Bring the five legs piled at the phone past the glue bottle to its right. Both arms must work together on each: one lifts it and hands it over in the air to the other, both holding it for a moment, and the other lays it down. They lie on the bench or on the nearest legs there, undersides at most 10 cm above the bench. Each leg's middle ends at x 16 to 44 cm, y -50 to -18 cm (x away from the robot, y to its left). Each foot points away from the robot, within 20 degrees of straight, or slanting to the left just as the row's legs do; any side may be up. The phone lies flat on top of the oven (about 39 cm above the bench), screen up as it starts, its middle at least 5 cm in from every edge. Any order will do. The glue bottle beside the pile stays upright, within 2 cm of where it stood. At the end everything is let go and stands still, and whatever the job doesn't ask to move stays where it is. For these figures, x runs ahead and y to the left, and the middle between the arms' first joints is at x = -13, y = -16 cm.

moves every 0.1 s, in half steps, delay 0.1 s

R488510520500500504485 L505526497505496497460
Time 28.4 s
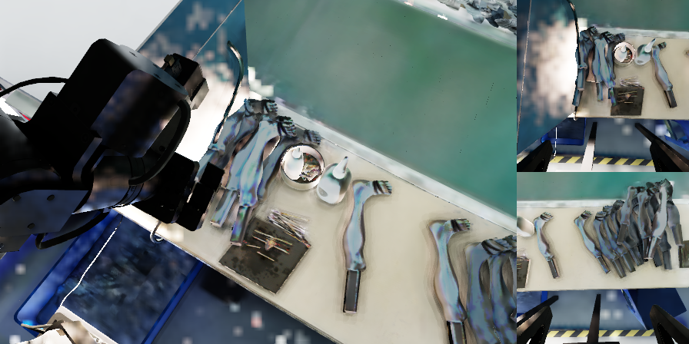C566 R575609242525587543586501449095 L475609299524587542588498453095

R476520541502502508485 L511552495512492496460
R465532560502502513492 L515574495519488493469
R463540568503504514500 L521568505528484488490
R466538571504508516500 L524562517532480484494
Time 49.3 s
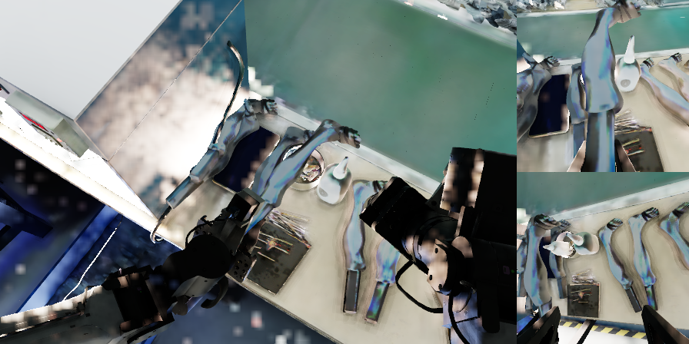C566 R546633291498587549577533445079 L500661298555548569578501437024

R500504500 L557464467500488496490
R500504500 L555464468500488496490
L557462467500490496490
R500504500 L555462468502490495490
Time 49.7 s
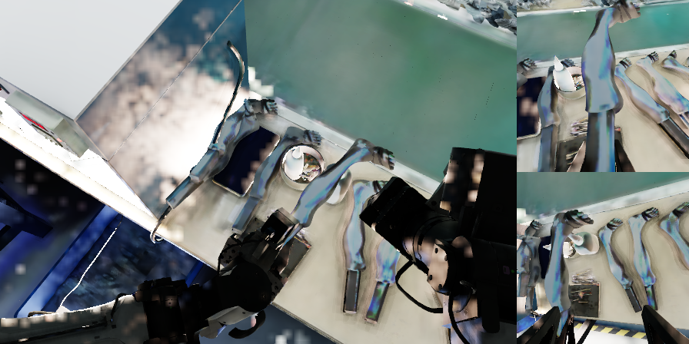C566 R546633291498587549577533445079 L511659290557549566575501434024

R500504500 L553464471502490495490
L534468483502488495490
L526468489503486496490
L523468493503486496490
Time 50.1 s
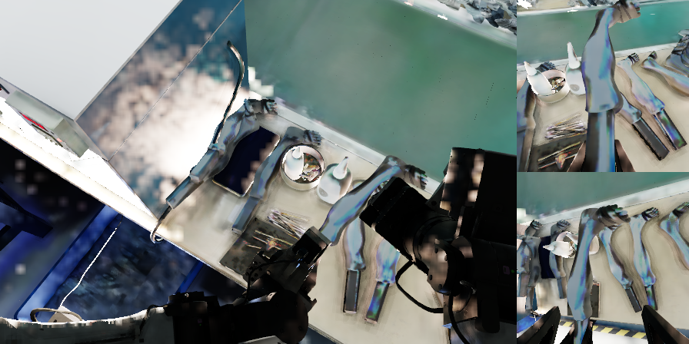C566 R546633291498587549577533445079 L519657284558550564574500432024

L525468492503488496490
L523470493502490495490
L516470496504488494490
L513472500504488494490
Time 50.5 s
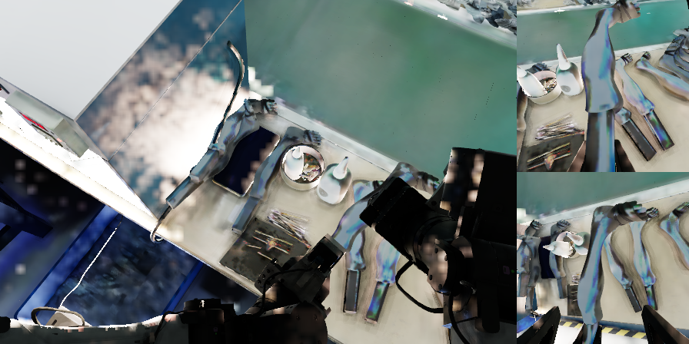C566 R546633291498587549577533445079 L523657281558551563573500432024

L513470500504488494490
L513468500504488494490
L513468500504488494490
L513468500504490494490
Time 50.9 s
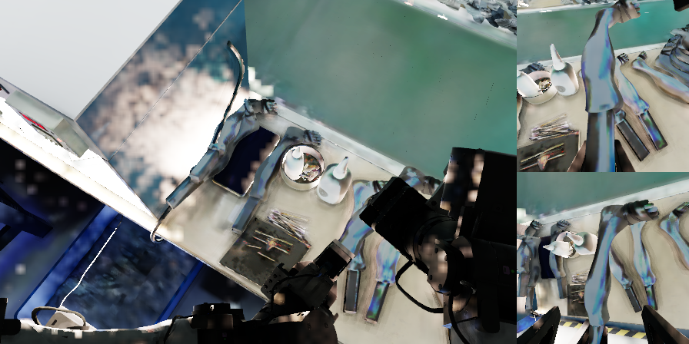C566 R546633291498587549577533445079 L525656279558552563573500432024

L507472505504488496490
L503472510506488495490
L501472511506488495490
L501472511505488493490
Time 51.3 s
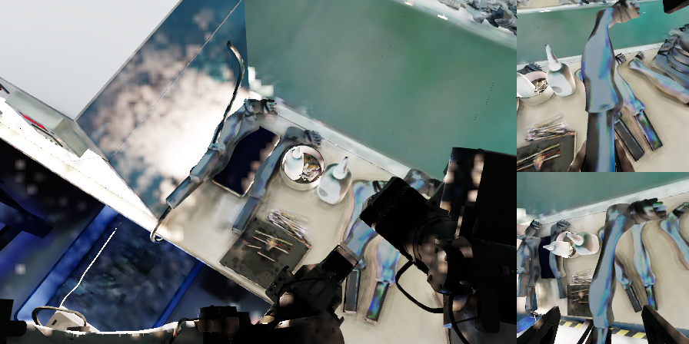C566 R546633291498587549577533445079 L526656278558552563573500432024

L500472509505488493490
L500472509505488493490
L500474509504490494490
L498482510503492496490
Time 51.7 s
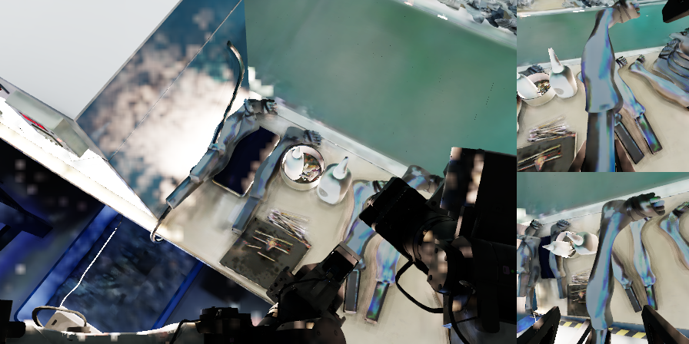C566 R546634291498587548577533445079 L527654279557550565575500434024

L496490506
L496496502
hold
hold
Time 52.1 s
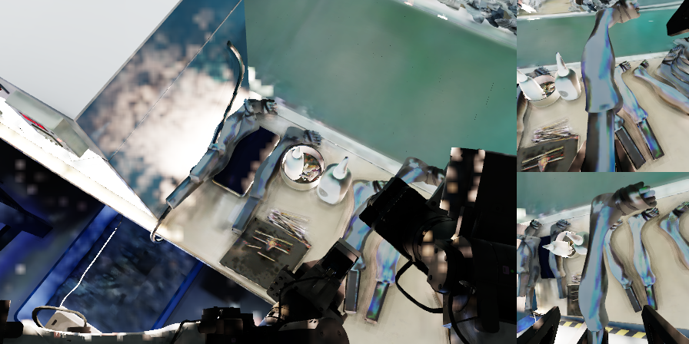C566 R546634291498587548577532445079 L526653280556549567577500436024

hold
L502496499
L502496499
L502496499
L502496499
L502496499
L502496499
R493508504491500496500 L502496499
R486518507483500493500
R474528511470502486500
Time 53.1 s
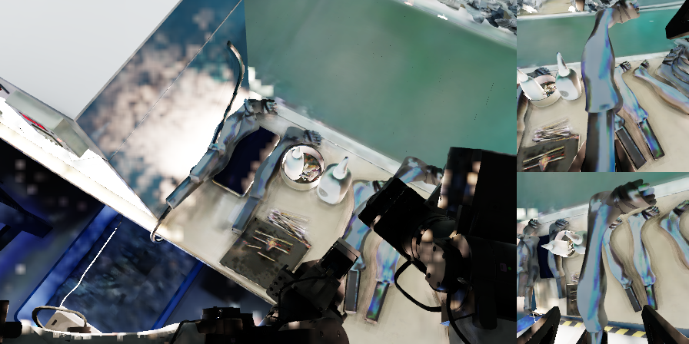C566 R544636291498589545577530444079 L526653280556549567577500436024

R471528513461506481500
R479542511462508479500
R490560507465508480500
R504550491474510484500
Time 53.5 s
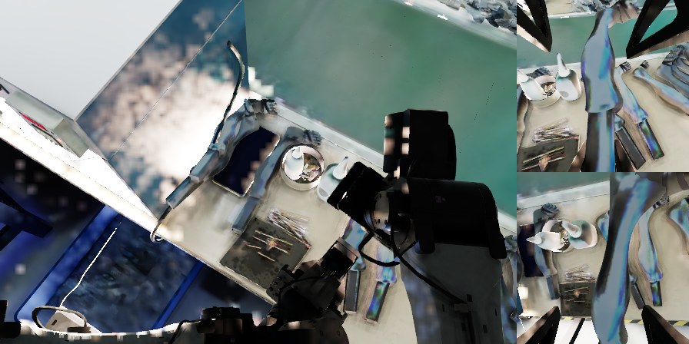C566 R537644296504596529580514441079 L526653280556549567577500436024

R515542495486508489500
R520532503496506493500
R516522505501504493500
R513514504500504496500
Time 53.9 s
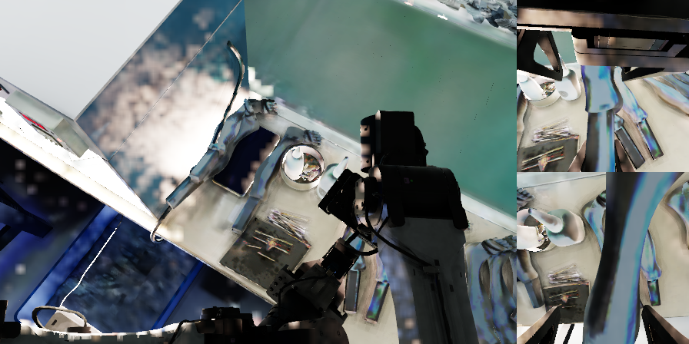C566 R538652296507597521579508439079 L526653280556549567577500436024

R513500504502502495500
R513492503
R512488501502502495460
R511484499500502496460
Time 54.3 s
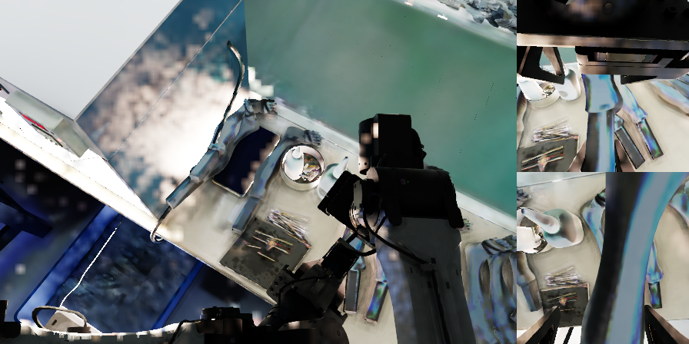C566 R538652296507597522579508439062 L526653279556549567577500436024

R511484499500502496460
R507484501501502497460
R504486503502502499463 L501502497
R504486503502502499463 L501504497
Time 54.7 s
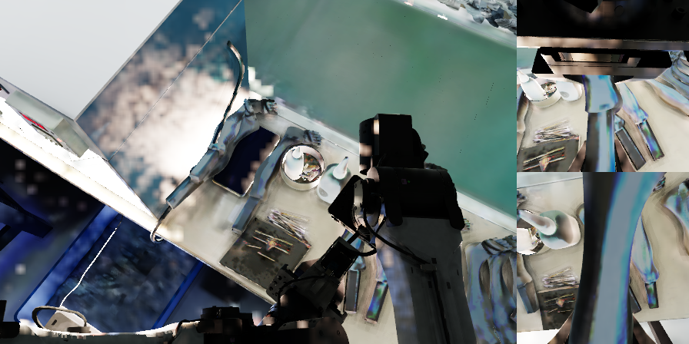C566 R539652296509597521578506438038 L526652280556549567577500436024

R504486503502502499463 L501504497
R504486503 L501504497
R504488503 L501504497
R502490504 L499506498
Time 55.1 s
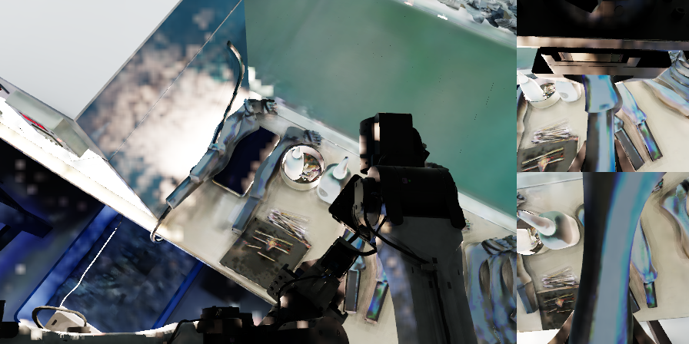C566 R539651296510597521578505438038 L527652280557548567577499436024

R499494503 L496508497499502503533
R499494503 L496508497500502504533
R499496503 L495510498500502504528
L495508498
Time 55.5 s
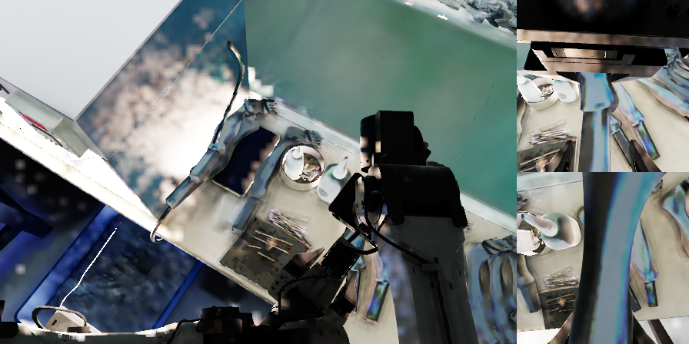C566 R539651296509597522578506437038 L527652279557548566576498435055

L494508501
L494508501
R509518504 L479496486
R514536511 L467486470
R527552504 L442482478
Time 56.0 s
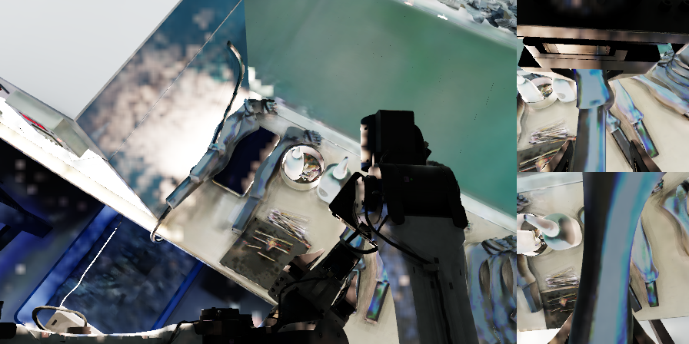C566 R539651297509597523578507437038 L526651277559548565574499433056

R539564494 L424486500501494502500
R549558473498496496490 L420516536497486508486
R551540459499494494490 L427540559493482513486
R546520450502492490490 L435560571488480515492
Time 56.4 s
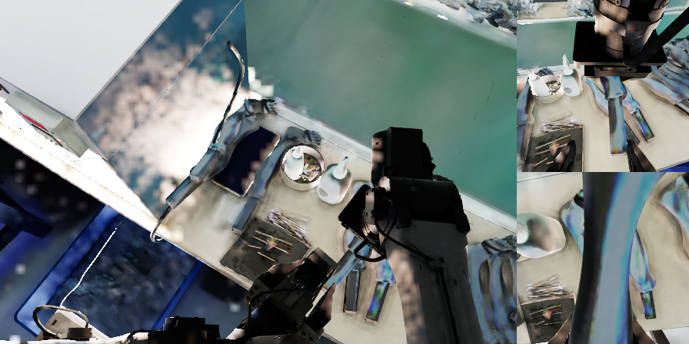C566 R546663292510598516577503436038 L517648278558548566576498435042

R533490468508490489490 L453554548487488513500
R537482468510490488490 L458550541486490512500
R544490462509490487490 L459546543485490510500
R552504443502492486490 L447556556483488511500
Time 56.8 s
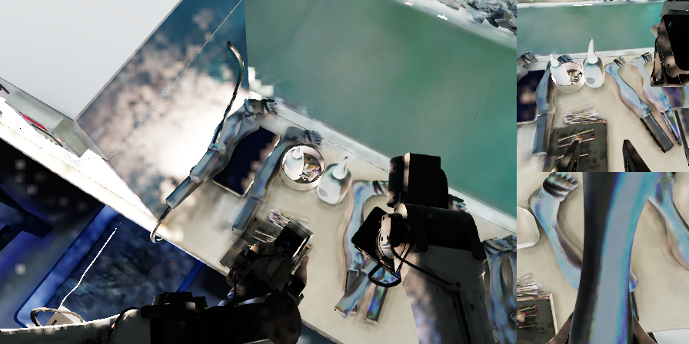C566 R550664285511598518579502439038 L510655287549555567581499441042

R545502455500494487490 L457548540487492509500
R544500458502492486490 L461548538487494509500
R545500457504492485490 L463546541487494509500
R549506442501490484490 L454552555485490510500
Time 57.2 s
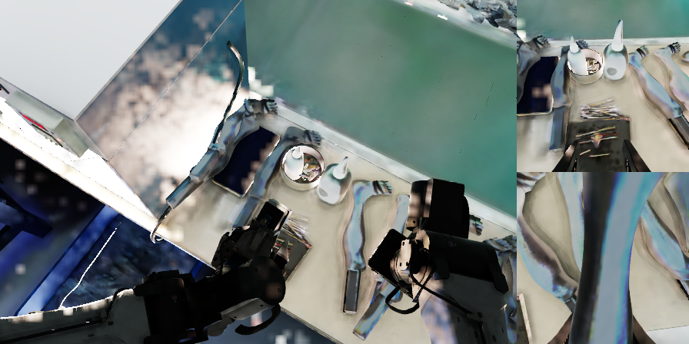C566 R556667277514598516580498440038 L502661295543562566585498447042

R543500456502492486490 L463546541487492509500
R544500458502492486490 L467550537487494509500
R545504455502492486490 L465552542485494510500
R547508447501492484490 L457556553485490510500
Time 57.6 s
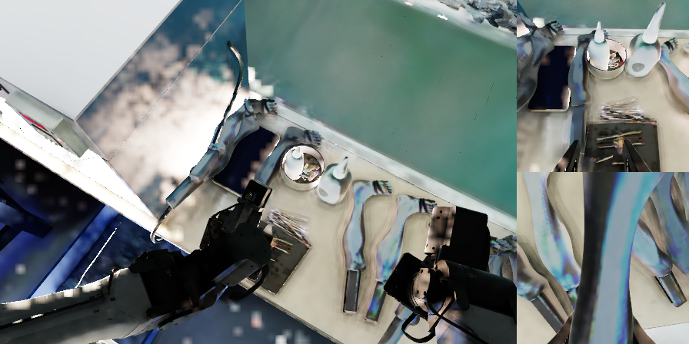C566 R562669270518597515581494441038 L496667302536568564588499452042

R542504454500492487490 L464548540487494509500
R534512469502492486490 L485530519491500505500
R527520478503492487490 L498514505
R523526479502494490490 L501510502
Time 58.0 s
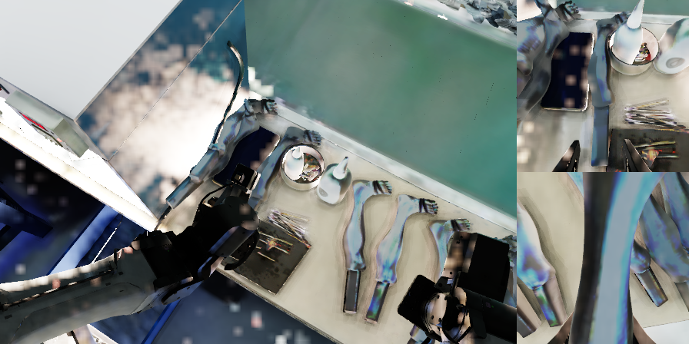C566 R567672263521597514582490443038 L492672307531572562589500455042

R521518483502494490490 L499508503
R517512494504496491490 L498508505
R513512498504496491490 L496508504
R510514497504498494490 L497508504
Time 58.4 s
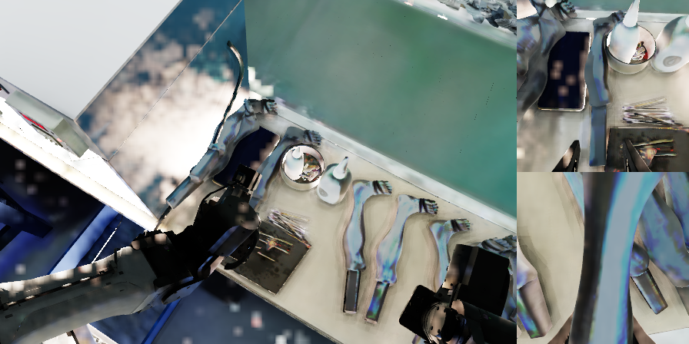C566 R569676261522597514582489444038 L492673307532573561589499454042

R509516495504498494490 L499504503
R509518495502498495490
R508522494
R506518495
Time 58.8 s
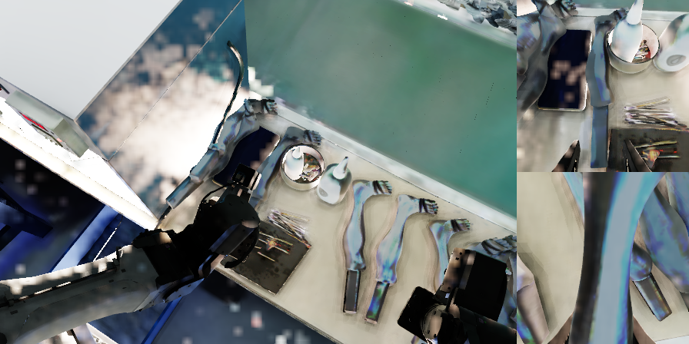C566 R569678262523596516582489444038 L492673308531573561589500455042

R505516493
R504514491
R504512491
R504514489
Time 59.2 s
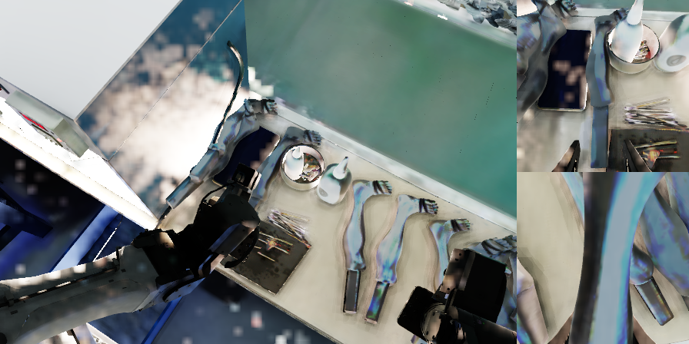C566 R569678262524596517582489444038 L492673308531573561589499455042

R504512489
R504506494
hold
hold
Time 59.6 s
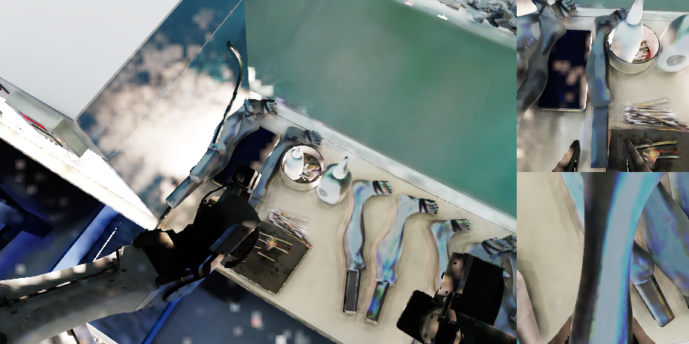C566 R570680261524596515582488445038 L492673308531573561589499455042

hold
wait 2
R500506500 L505508506503500496500
R500512500 L513514513505500493500
R500512500 L514540520504502494500
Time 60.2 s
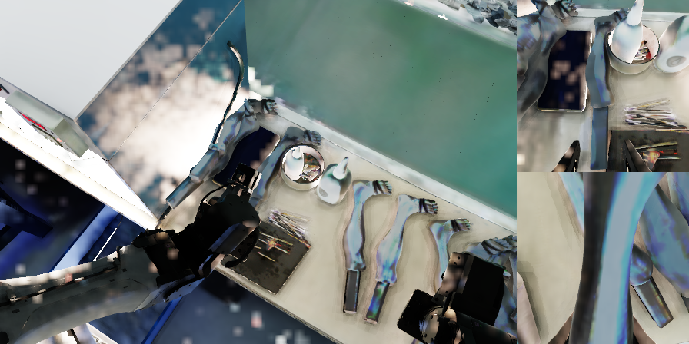C566 R570680261525596516582488445038 L492674309532572561589499455042

R499508498 L512560523504504496500
R500504500500500500514 L510562524502504499500
R500502500500500500510 L514552522
R500502500500500500509 L515522517503504496500
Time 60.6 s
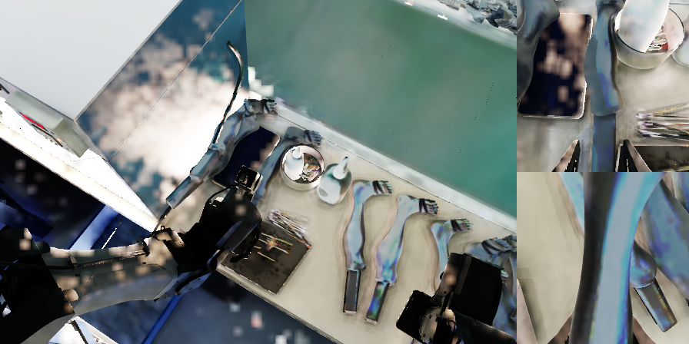C566 R570681261525596516582488445048 L493685312531573561589500455042

R496504497 L508510507
R496476497 L501504497
R496450497 L500500496
R491422505502500504532 L499500494499502503460
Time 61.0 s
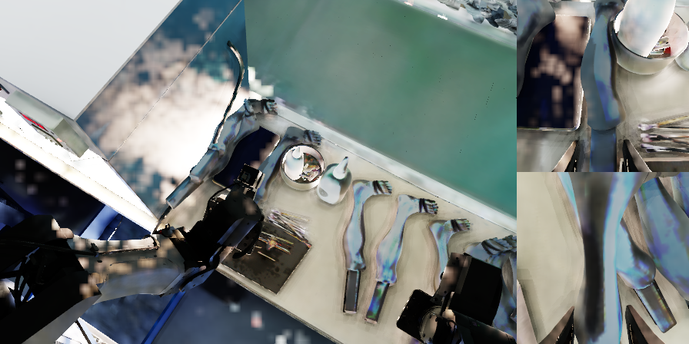C566 R570681260524596514582487445048 L494686313532572561589499455042

R487398518506500504532 L499498494499502503460
R478388522510500506518 L498498492499502503479
R477422512506502508500 L499498494499502503479
R459438516507502514500 L499498494499502503479
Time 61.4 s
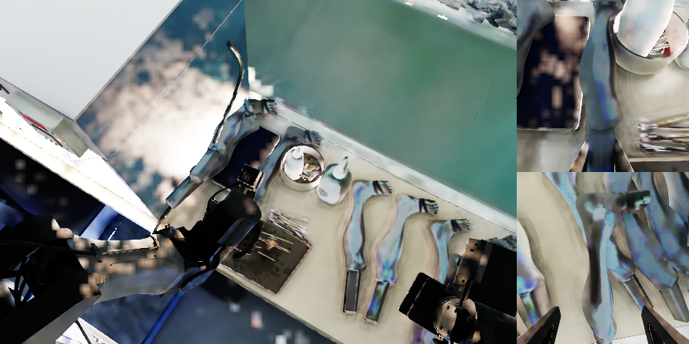C566 R571666265526595519582489444079 L494686313533572561589499454022

R444444526512500519500 L499498494
R438430545518500522500 L499498494
R448440540518500518500 L497498495
R448438540518502518500 L497498495
